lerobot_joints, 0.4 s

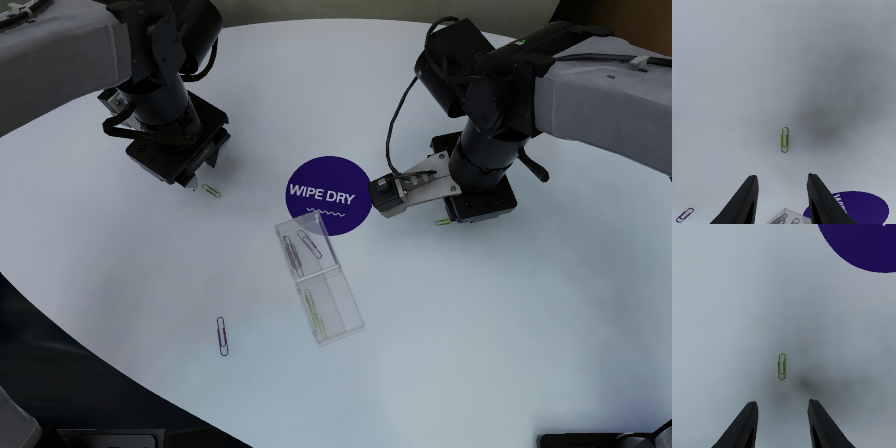R joints 30 109 77 -58 1 -74, 300 -137 57, -1 0 -100, 97 23 -1, 38. L joints -20 114 84 -61 1 -76, 346 188 60, -1 1 -100, 83 -56 -1, 38. Camera 60 13 599, 37 0 -93, 0 -100 0
{"right_j1.pos": 29.5, "right_j2.pos": 108.9, "right_j3.pos": 77.3, "right_j4.pos": -57.9, "right_j5.pos": 0.6, "right_j6.pos": -73.7, "right_grip.pos": 41, "left_j1.pos": -19.8, "left_j2.pos": 113.7, "left_j3.pos": 84.4, "left_j4.pos": -61.0, "left_j5.pos": 1.0, "left_j6.pos": -75.8, "left_grip.pos": 41}

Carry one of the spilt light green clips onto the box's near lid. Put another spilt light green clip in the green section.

{"right_j1.pos": 30.0, "right_j2.pos": 111.7, "right_j3.pos": 75.5, "right_j4.pos": -53.8, "right_j5.pos": 1.0, "right_j6.pos": -73.8, "right_grip.pos": 41, "left_j1.pos": -19.7, "left_j2.pos": 116.2, "left_j3.pos": 82.9, "left_j4.pos": -56.6, "left_j5.pos": 0.7, "left_j6.pos": -75.8, "left_grip.pos": 41}
